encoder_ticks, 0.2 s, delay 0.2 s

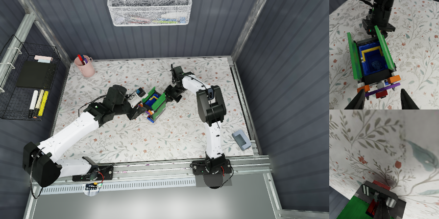R joints 18 124 91 -48 -32 55, 393 -86 36, -3 55 -84, -58 -69 -43, 0. L joints -38 76 60 -28 14 14, 270 37 201, 40 -63 -66, -85 -52 -2, 47. Camera -146 -48 965, 46 -3 -89, -5 -100 0
2255,3459,3084,1503,1686,2672,0,1618,2911,2734,1727,2206,2212,47

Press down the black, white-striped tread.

2258,3443,3103,1472,1688,2670,0,1588,2671,2463,1901,2120,2128,48
